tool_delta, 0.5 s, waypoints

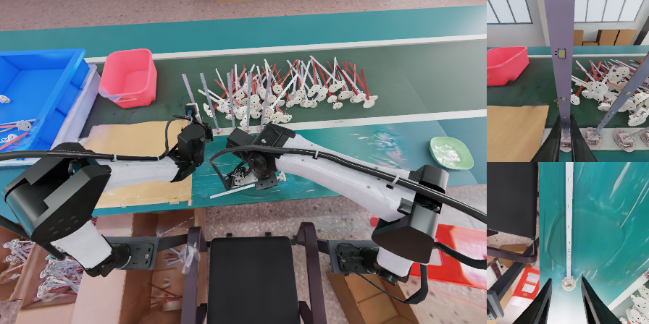R 59 526 148, 5 100 1, -27 0 96, 38. L -171 506 381, -7 24 97, 100 1 7, 10. Camera 610, -1 93 37, 100 1 0

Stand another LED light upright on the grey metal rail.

R499502501499499500501 L497498504498501498490
